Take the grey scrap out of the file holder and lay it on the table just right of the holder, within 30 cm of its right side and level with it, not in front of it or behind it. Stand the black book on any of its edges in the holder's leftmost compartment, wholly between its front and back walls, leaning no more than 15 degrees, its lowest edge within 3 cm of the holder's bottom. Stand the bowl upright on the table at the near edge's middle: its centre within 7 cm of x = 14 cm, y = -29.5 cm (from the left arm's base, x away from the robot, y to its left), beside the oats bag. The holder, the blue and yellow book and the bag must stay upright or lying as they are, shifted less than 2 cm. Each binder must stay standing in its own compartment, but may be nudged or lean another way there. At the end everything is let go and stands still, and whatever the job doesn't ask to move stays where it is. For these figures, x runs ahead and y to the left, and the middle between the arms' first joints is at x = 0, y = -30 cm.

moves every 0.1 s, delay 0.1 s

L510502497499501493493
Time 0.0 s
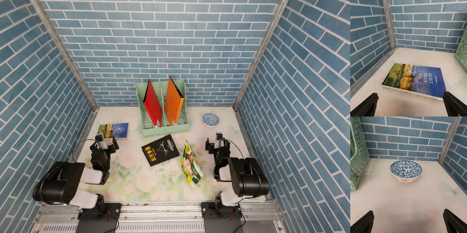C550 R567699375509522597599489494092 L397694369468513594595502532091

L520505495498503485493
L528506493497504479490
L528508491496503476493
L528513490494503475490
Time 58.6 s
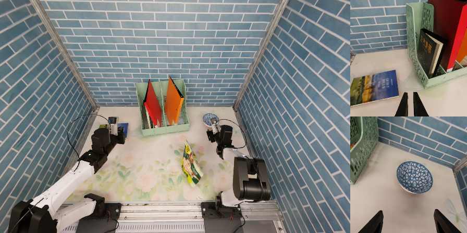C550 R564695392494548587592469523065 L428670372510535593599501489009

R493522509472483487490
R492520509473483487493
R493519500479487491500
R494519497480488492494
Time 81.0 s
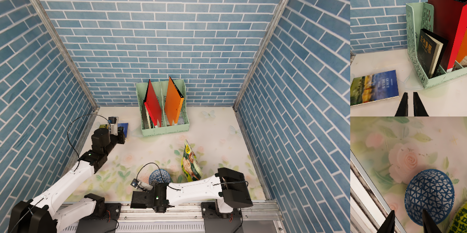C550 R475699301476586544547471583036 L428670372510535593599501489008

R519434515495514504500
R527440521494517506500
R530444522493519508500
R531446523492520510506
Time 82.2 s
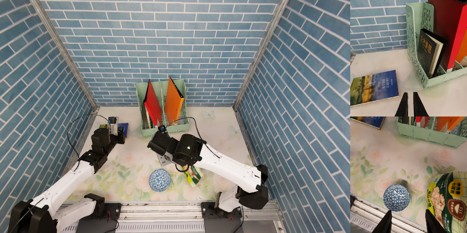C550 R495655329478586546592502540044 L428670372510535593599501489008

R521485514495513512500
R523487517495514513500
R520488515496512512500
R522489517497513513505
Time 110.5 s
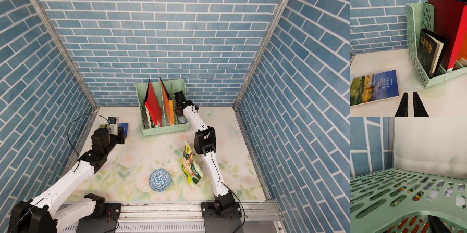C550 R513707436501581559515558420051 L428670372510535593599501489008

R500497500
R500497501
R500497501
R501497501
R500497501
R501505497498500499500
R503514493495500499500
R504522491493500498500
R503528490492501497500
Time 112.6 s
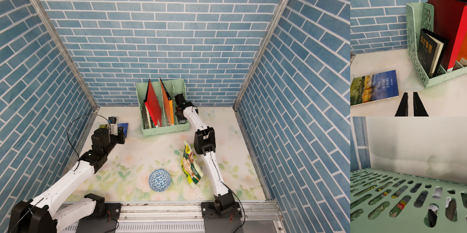C550 R514716431498588548516548414051 L428670372510535593599501489008

R500504493496499501500
R501497493497499500500
R502495490497500499505
R503492489497500499505
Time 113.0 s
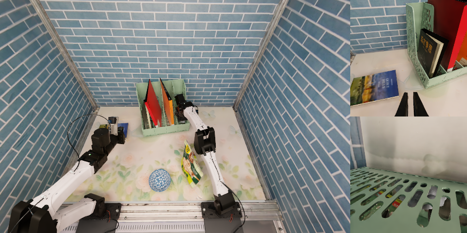C550 R513716429497589546517546413052 L428670372510535593599501489008

R504490488497501498500
R503489491
R504490491498501498507
R505491491498502498507
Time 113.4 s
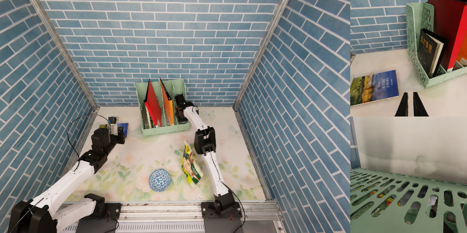C550 R514717427498590543517542411057 L428670372510535593599501489008

R505491490497502498500
R505491490497502497500
R504490492498502498500
R503490495
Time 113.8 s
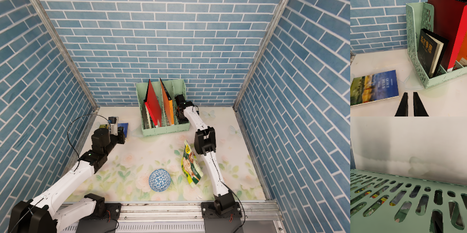C550 R515717425500592540518539410062 L428670372510535593599501489008

R502493496
R502493497
R502493498
R502493498
R501493498
R501493498
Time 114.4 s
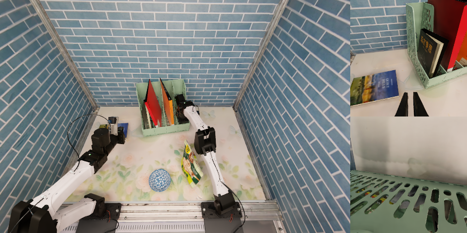C550 R516716425501592539517539409062 L428670372510535593599501489008

R500495499
R500497499
R499502499
R499504499
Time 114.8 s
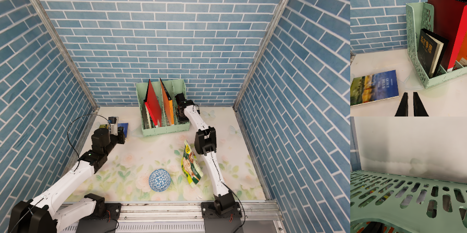C550 R516714425501591540516540410062 L428670372510535593599501489008

R499504499
R499503500
R500503500
hold
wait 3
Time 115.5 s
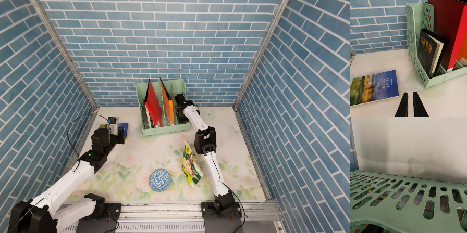C550 R516714424502592540517539409062 L428670372510535593599501489008

hold
R501506502501501497506
R501510504502502495506
R502514505502503494505
R502519506502503494500
R503522506501503495500
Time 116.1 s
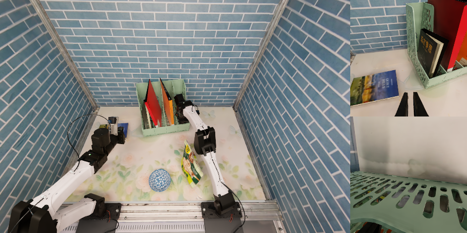C550 R516714424505591541517540410069 L428670372510535593599501489008

R503526506500502497500
R502527508500502498500
R501525509501501498500
R501522509
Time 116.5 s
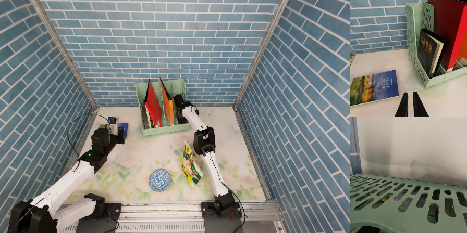C550 R516716425507590543517541410069 L428670372510535593599501489008

R501517510502501499500
R500515510503501499500
R500514511503501500493
R500515510503500500493
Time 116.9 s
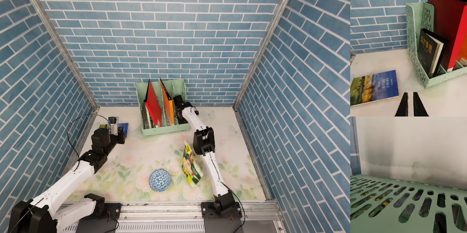C550 R516717427508589545516543411068 L428670372510535593599501489008

R501516507
R502516505
R501510505
R501507506
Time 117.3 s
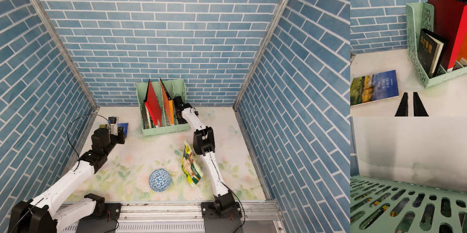C550 R516719428508589545516544412063 L428670372510535593599501489008

R502507505
R502507504
R502508503
R501508501
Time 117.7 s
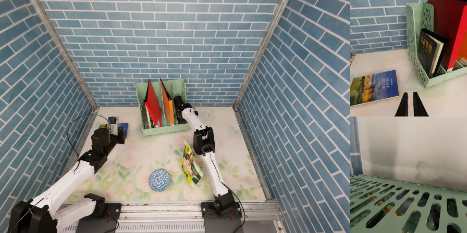C550 R515719429507588547516545412063 L428670372510535593599501489008

R501507501
R501506500
R501506499
R500506498
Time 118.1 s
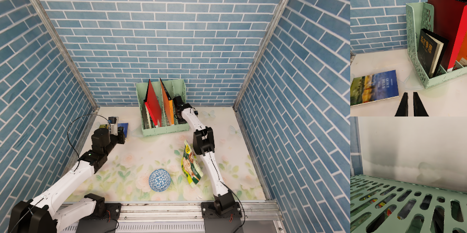C550 R515719429507588548517546413063 L428670372510535593599501489008

R500506498
R501506498
R501505498
R500505498
R500505498
R500505498
R501505498
R501505498
R501505498
R500505498
R501504495497501499500
R501504493496501499500
R502503491496501499500
R503502488495501499500
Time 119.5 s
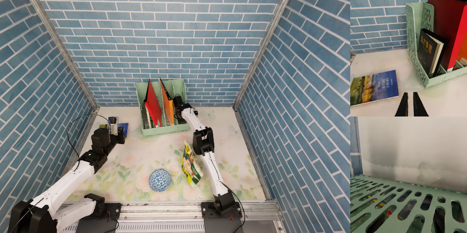C550 R515720430507588547517546413063 L428670372510535593599501489008

R504500488495501499500
R504499486494501499500
R503497486494501499500
R503495486494501499500
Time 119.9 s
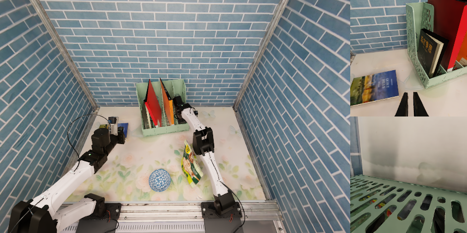C550 R515720430508588547517546413063 L428670372510535593599501489008

R504492487495501499500
R503486492
R499479495500499504500
R496476494499498508500
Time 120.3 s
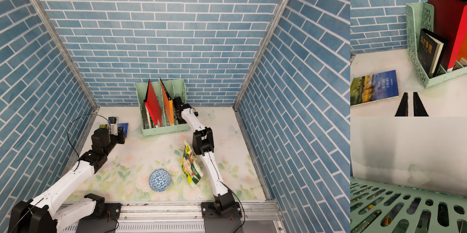C550 R516722427509590543518541411062 L428670372510535593599501489008

R493476493498496510508
R490475492496495513508
R491476491497495511505
R492476491497496508500
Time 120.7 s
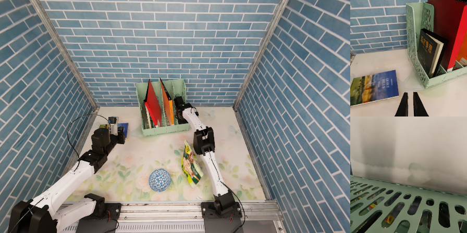C550 R516721427504591542517540410070 L428670372510535593599501489008

R493476493499497506500
R494476494500498505500
R494475496501498505500
R495476496501498505500
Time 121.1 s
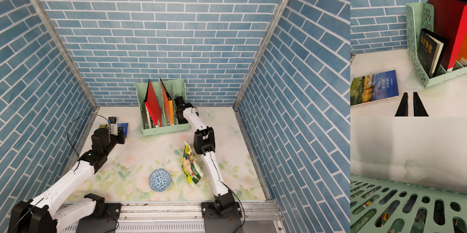C550 R515722426501592539517538409070 L428670372510535593599501489008

R496476497501498504500
R497476500503499503500
R499477504504500502500
R500481504504500501500
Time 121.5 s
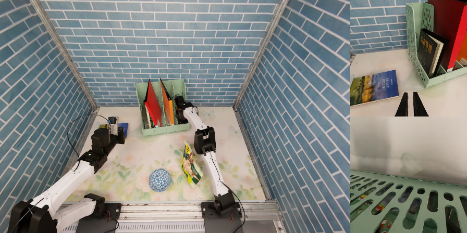C550 R514719424497593537518537409070 L428670372510535593599501489008

R501489504
R501492504
R501496504
R501501503
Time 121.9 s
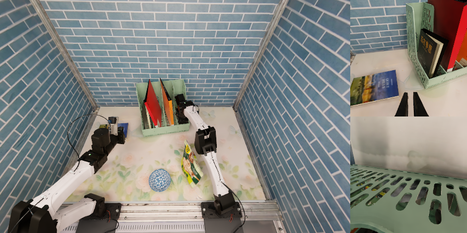C550 R514715424496592539517539410070 L428670372510535593599501489008

R501503502
R501503502
R501504501
R501503501
R501504501
R501504501
R501504501
R501504500
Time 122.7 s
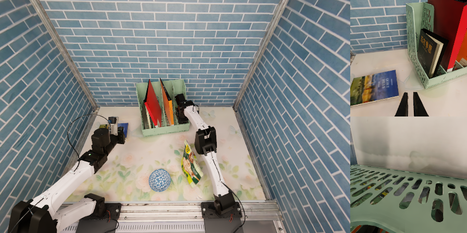C550 R514715424496592540517540410070 L428670372510535593599501489008

R501504499
R501504499
R500502500
hold
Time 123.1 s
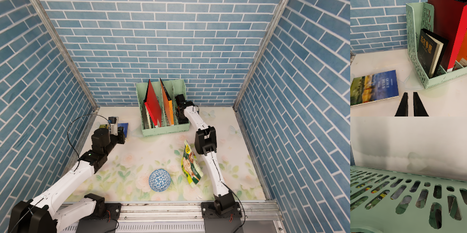C550 R514716424497592539517539410070 L428670372510535593599501489008

hold
hold
hold
R500502499
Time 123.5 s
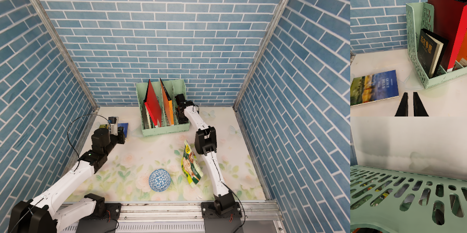C550 R514715425496591540517540410070 L428670372510535593599501489008

R500504498
R501505498
R500505498
R500504498
R500504499
R500508501
R499512504500500500500
R499514506501500500494
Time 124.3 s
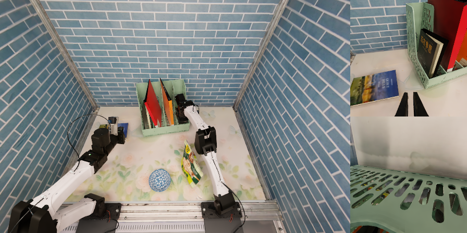C550 R514715424497592540517540410070 L428670372510535593599501489008

R499513507502500500494
R499511508
R499510507
R499511507
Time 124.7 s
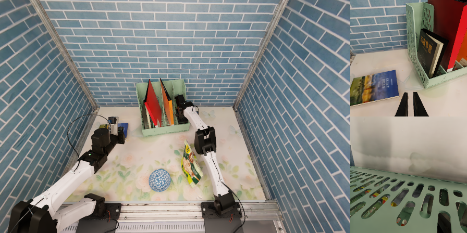C550 R514718426497591540517540410065 L428670372510535593599501489008

R499512507
R499508507
R499504506502500501500
R499501506
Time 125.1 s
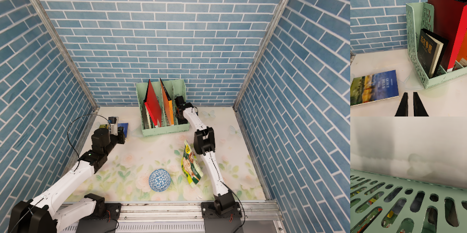C550 R513722427497592540518540410065 L428670372510535593599501489008

R499501505
R499501504
R499501504
R499501503
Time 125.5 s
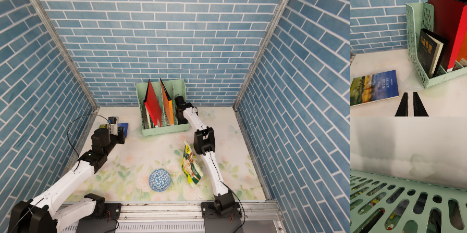C550 R513721427497591541517541410065 L428670372510535593599501489008

R499501503
R499501503
R500502502
R500502501
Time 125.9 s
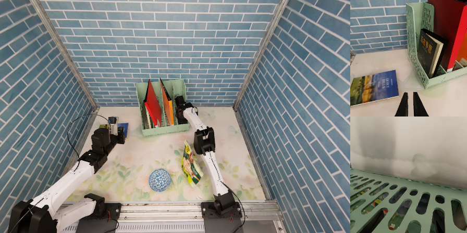C550 R513721428496591542517542411065 L428670372510535593599501489008

hold
R499502499
R499502499
R499502498
